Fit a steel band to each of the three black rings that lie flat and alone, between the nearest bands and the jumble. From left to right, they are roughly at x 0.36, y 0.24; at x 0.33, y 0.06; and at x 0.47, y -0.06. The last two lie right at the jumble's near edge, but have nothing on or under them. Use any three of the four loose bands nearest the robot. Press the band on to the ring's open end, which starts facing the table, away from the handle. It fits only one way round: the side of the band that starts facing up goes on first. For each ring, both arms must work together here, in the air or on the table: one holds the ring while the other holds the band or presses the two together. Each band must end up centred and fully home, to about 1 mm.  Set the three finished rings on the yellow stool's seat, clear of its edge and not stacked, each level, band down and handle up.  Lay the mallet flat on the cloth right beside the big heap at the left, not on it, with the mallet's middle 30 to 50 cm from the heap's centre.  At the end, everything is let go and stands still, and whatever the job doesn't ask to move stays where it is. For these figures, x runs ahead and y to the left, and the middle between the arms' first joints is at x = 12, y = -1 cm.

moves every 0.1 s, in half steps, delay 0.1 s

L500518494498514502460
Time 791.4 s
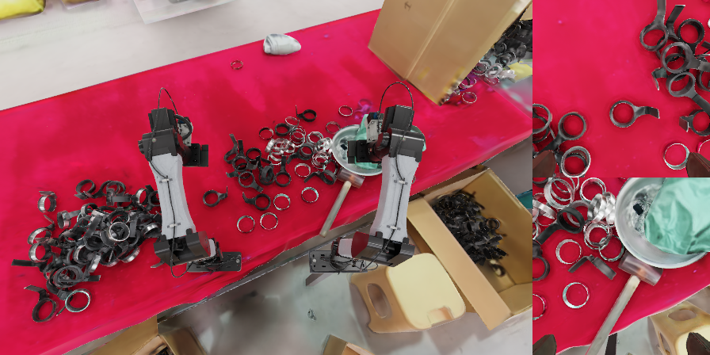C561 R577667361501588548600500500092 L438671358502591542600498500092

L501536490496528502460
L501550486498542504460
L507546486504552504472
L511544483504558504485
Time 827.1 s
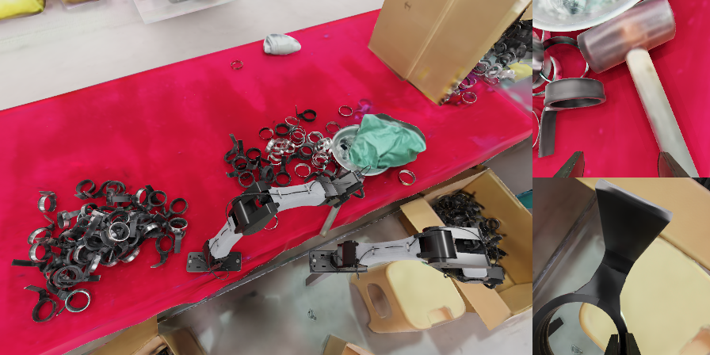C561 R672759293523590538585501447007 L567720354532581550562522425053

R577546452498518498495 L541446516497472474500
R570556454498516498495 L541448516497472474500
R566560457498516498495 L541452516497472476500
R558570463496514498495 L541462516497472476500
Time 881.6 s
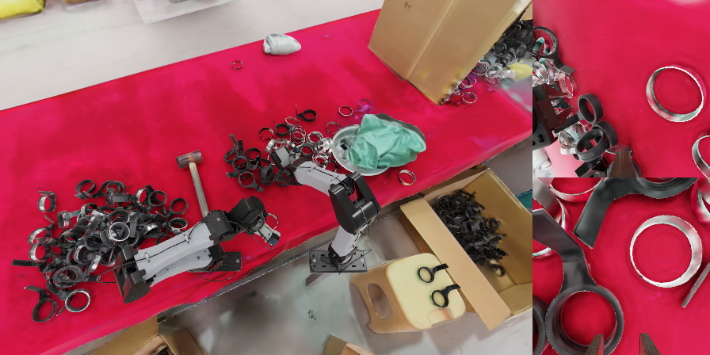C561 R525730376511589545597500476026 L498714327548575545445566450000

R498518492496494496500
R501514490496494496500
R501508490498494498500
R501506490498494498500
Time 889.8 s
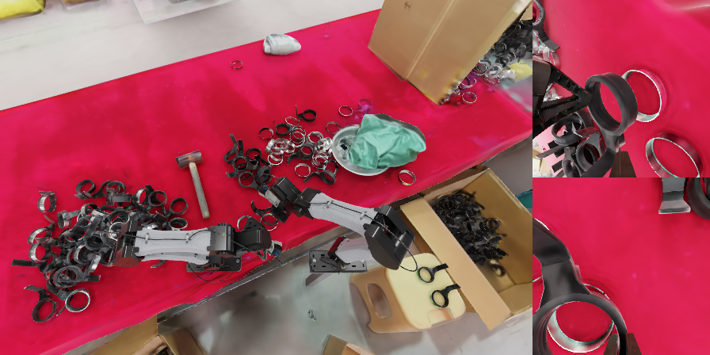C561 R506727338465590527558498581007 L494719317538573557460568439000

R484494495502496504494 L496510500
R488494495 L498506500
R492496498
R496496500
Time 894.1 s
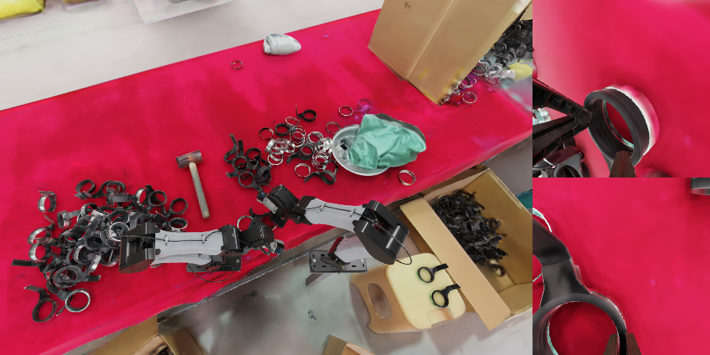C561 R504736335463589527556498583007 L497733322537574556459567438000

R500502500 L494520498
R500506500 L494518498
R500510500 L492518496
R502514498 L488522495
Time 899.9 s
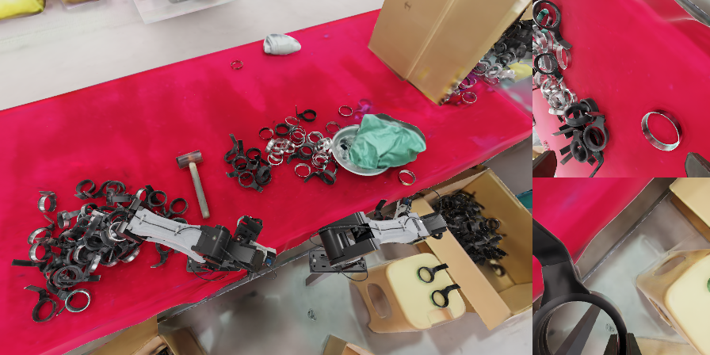C561 R615727317518591538592499461007 L489706308540573556462568437091

R544532456508522498494
R544532454508522500494
R544532454506522500494
R544532454506522498494
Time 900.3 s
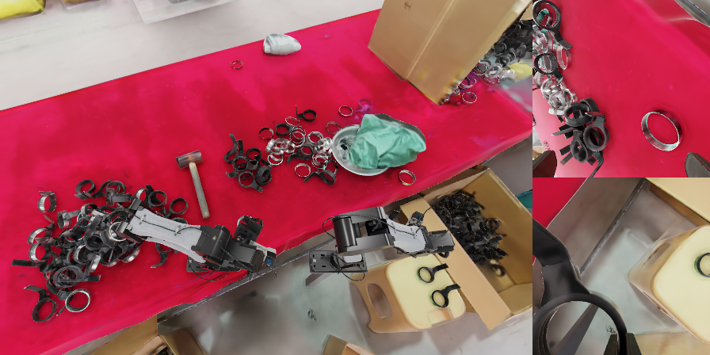C561 R624734307525590535584498446007 L489706308540573556462568437091

R544534454506524498494
R544536452506526500494
R542534452506528500494
R547534450506530500494
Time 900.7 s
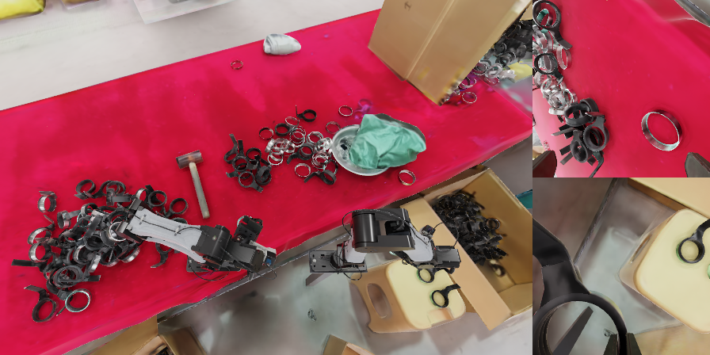C561 R632741298531590531575497434007 L489706308540573556462568437091

R551530449506530500494
R553530447504530500494
R565522441502532496494
R575518438502532494494
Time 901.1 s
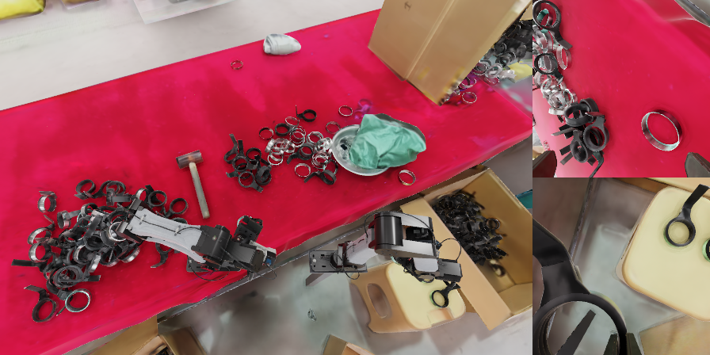C561 R637749290533590527564500423007 L489706308540573556462568437091

R573520438502534494494
R571522438502534494494
R569522437500534494494
R569522435500534496494
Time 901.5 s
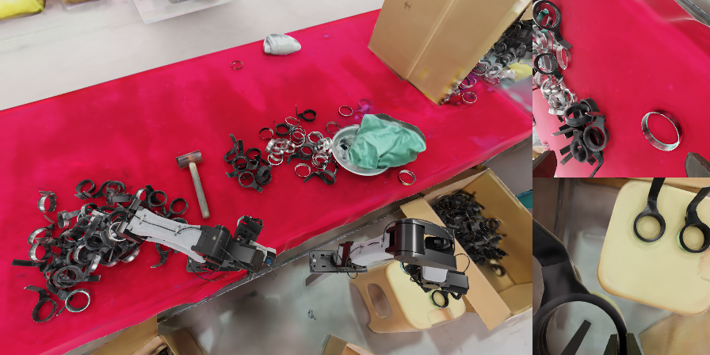C561 R647756281538590521549499413007 L489706308540573556462568437091

R569526435500534496494
R571528434500534494494
R569530435500534494494
R563540439502532496494
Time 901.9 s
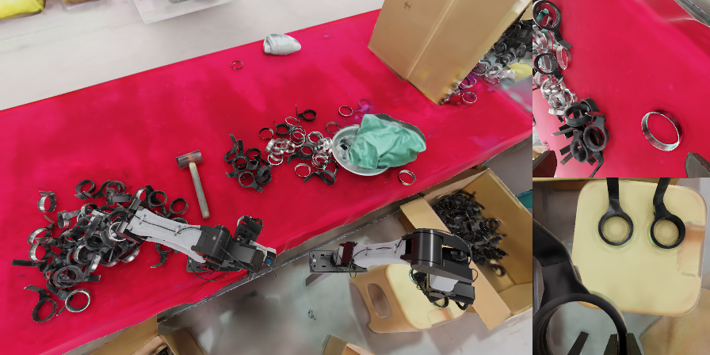C561 R655763271541590513534498406007 L489706308540573556462568437091

R559546443502530496494
R551548449500526496494
R538530462500518496494
R531526472500514496494
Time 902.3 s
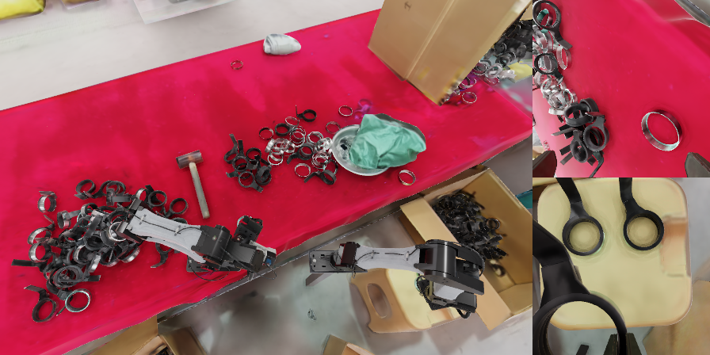C561 R662772264542590507520498402007 L489706308540573556462568437091

R531524476500510494494
R531526478500508494494
R525524481500506496494
R525516481500506494494
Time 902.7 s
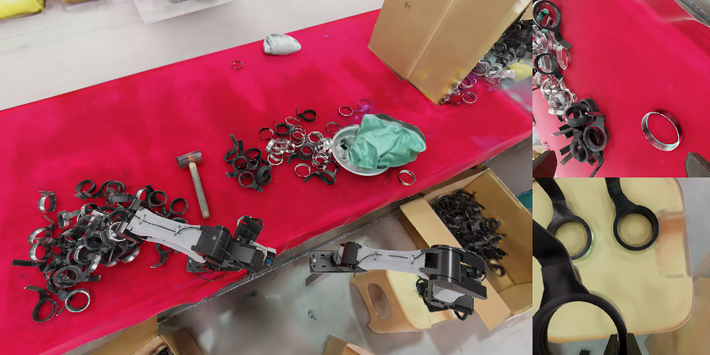C561 R663778262542590505516498401007 L489706308540573556462568437091

R525510483500504494494
R525508483500504494494
R525508483498504494494
R525508483498504494494
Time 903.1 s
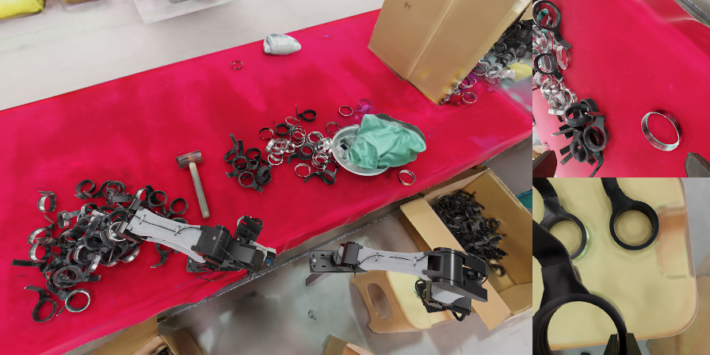C561 R664782261542590505514499401007 L489706308540573555462568437091

R523508483500504494494
R521502485500502494494
R521496487500502494494
R521492487500502494494
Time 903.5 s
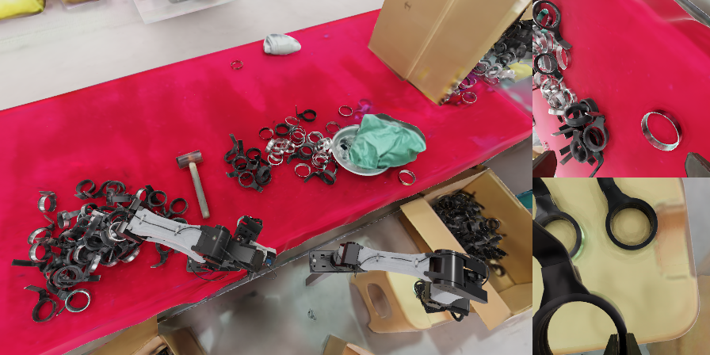C561 R664784261542590504513498401007 L489706308540573555462568437091

R523492487500502494494
R523492487500502494494
R523492487500500494494
R514496493
R506498498
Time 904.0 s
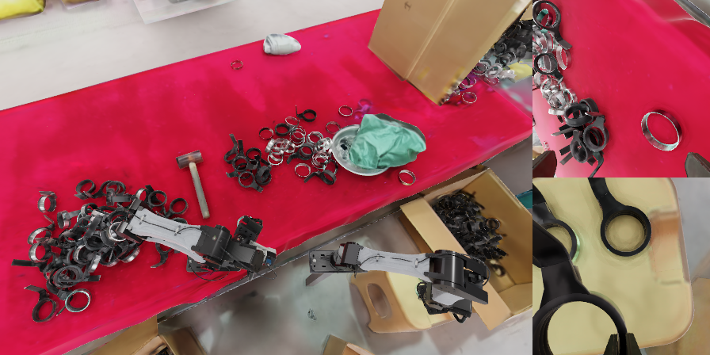C561 R666783259544590503512497401007 L489706308540573555462568437091

hold
R504500502
hold
hold
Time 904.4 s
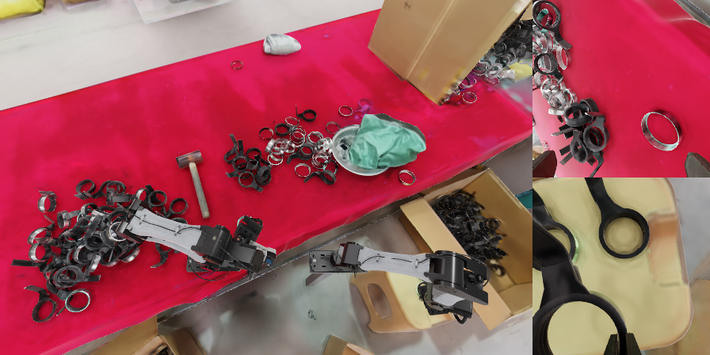C561 R667783259545589504512498401007 L489706308540573555462568437091

hold
hold
R498516500
R498530500
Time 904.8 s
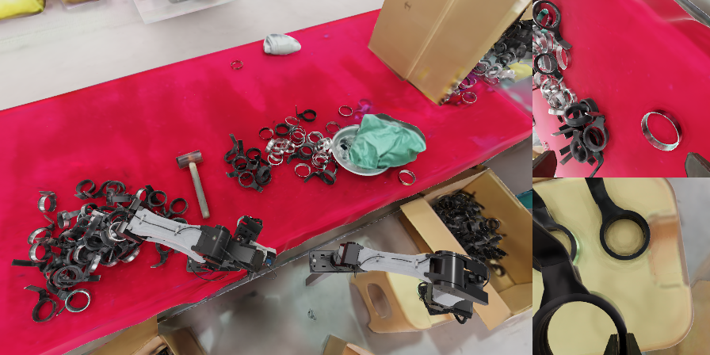C561 R667783259545589504513498401007 L489706308540573555462568437091

R498542502
R498544502
R500542500
R502542500
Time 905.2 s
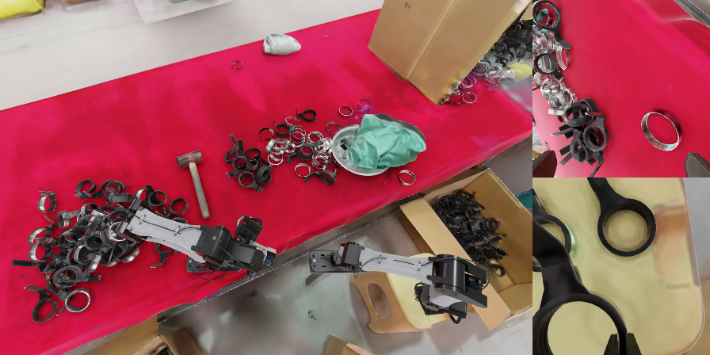C561 R667790259544589504513499401007 L489706308540573555462568437091

R500542500
R500542500
R500526500
R502524500
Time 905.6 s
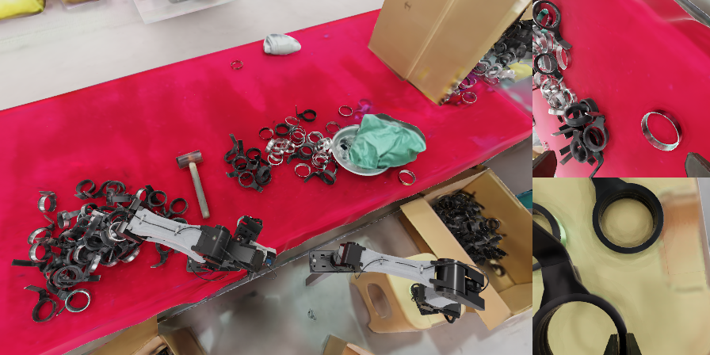C561 R666798259544590505513499401007 L489706308540573555462568437091

R504522498
R502524498498502498494
R498518502
R498516502
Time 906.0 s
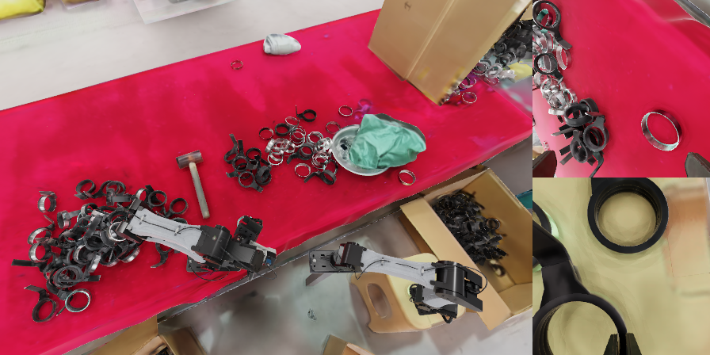C561 R667802259545589504513498401007 L489706308540573555462568437091

R502514500
R502516500
R500512500
R500512500
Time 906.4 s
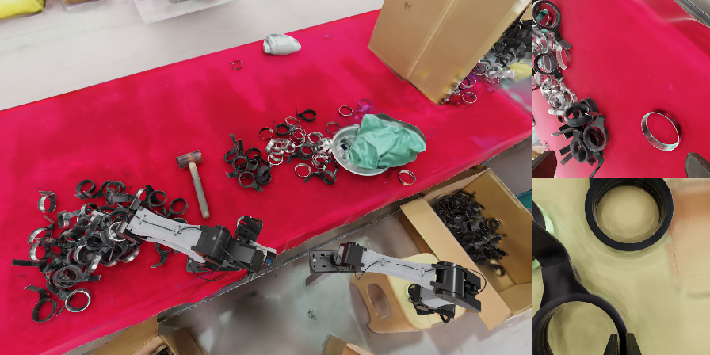C561 R667804259545589504513498401007 L489706308540573555462568437091

R500512500
R500510500
R498506500
R500502500498500500532
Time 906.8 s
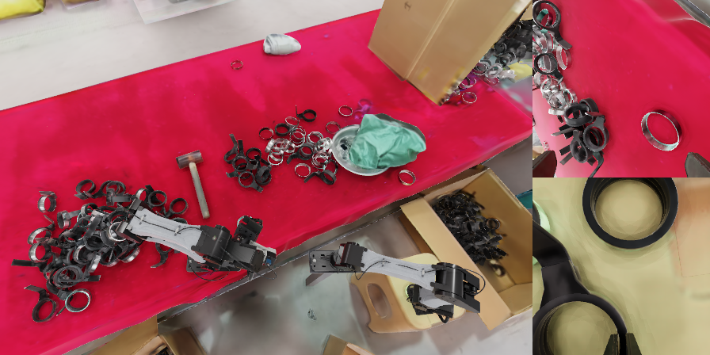C561 R667806259545589504513498401007 L489706308540573555462568437091

R502500500498500500532
R502500500498500500520
hold
hold
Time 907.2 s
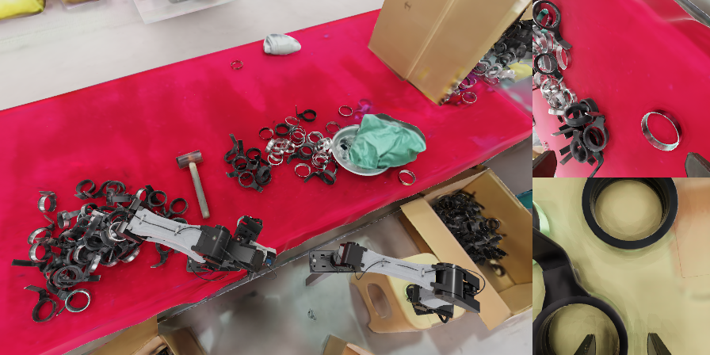C561 R667806259545589504512498401038 L489706308540573555462568437091

hold
hold
hold
R496502498
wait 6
R518490493498500496500
R539480486497500490500
R539450484497500490500
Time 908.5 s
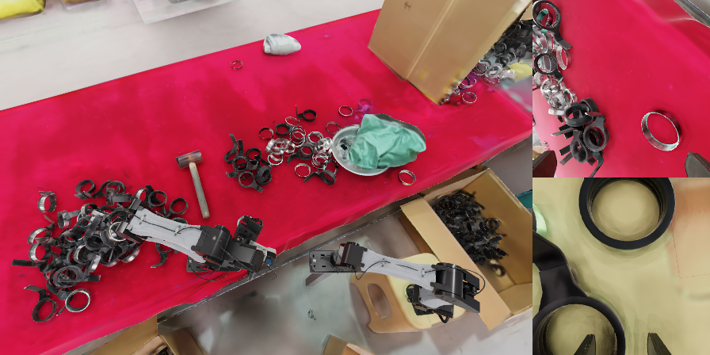C561 R667806259546589503512497401038 L489706308540573555462568437091

R531424488498500492500
R522400491
R528376491496500492500
R528372491497500490540
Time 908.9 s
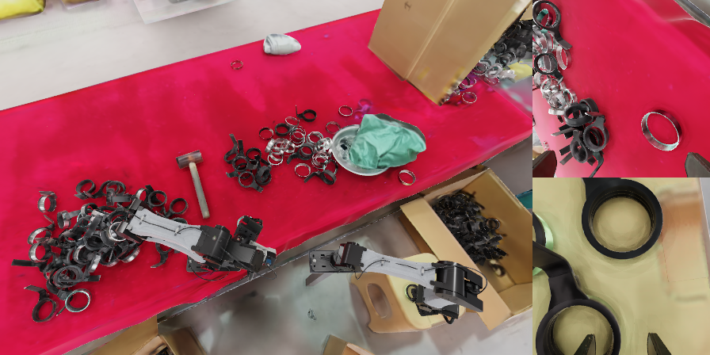C561 R669799258546589503512497401038 L489706308540573555462568437091

R520378493498500492540
R512394495498500496534
R510404499498500496515
R508430498498500494507
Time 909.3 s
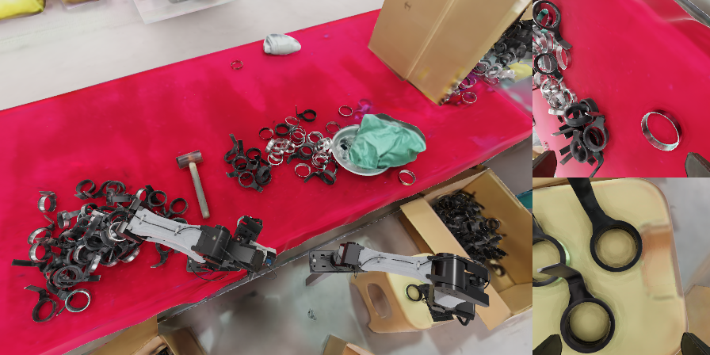C561 R671783257547588502512496401088 L489706308540573555462568437091

R506452498
R502470498
R502474500
R504474500
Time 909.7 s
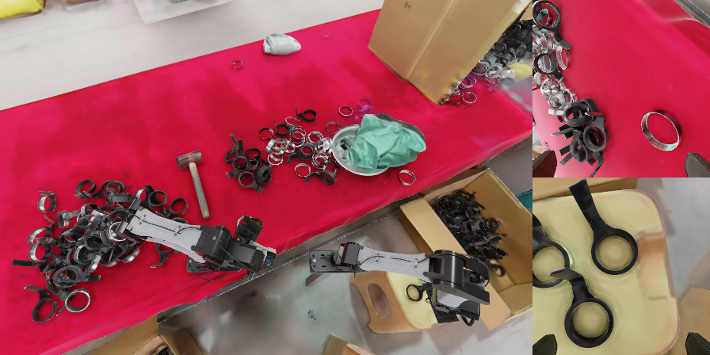C561 R672779257548588502512496401091 L489706308540573555462568437091

R506476498
R504482498
R500492500
hold
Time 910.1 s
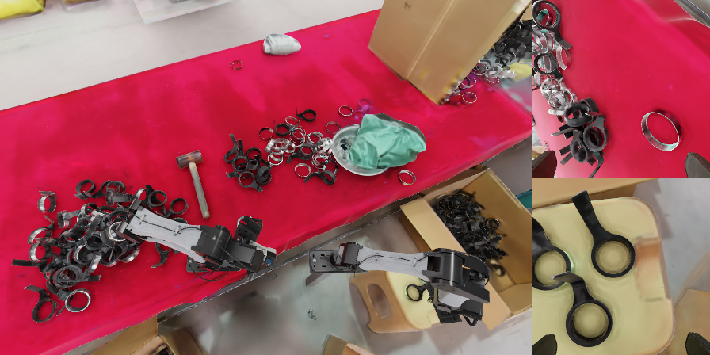C561 R672776257549587501512495401092 L489706308540573555462568437091

hold
hold
hold
hold
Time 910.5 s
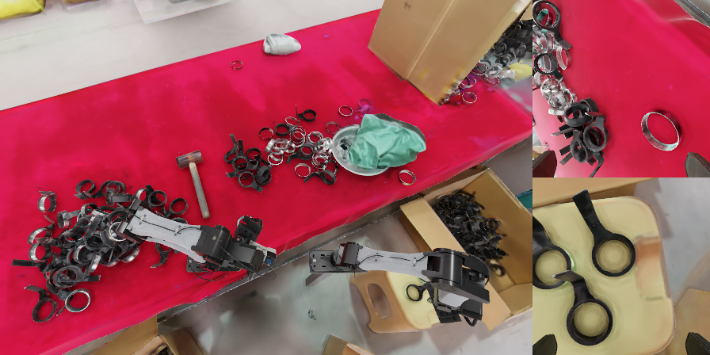C561 R672776257549587502512495401092 L489706308540573555462568437091

hold
hold
hold
hold
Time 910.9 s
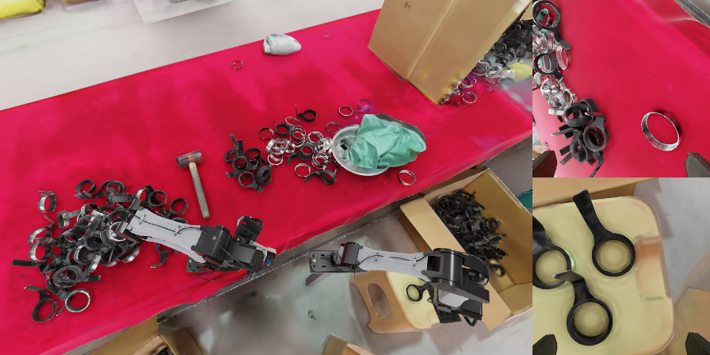C561 R672776257549587502512495401092 L489706308540573555462568437091

hold
hold
hold
hold
